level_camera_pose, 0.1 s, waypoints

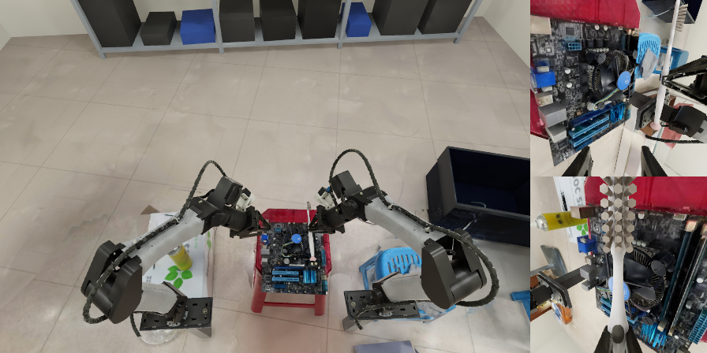R 129 851 376, -62 78 -4, 79 62 -2, 11. L -23 817 361, 72 69 1, 69 -72 5, 39. Camera 1423, -2 83 56, 100 2 0
R532713344438578496579562498011 L494704340572569501569428505039

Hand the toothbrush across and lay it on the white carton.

R519710349434575500575566499004 L494703340573569502569427504039
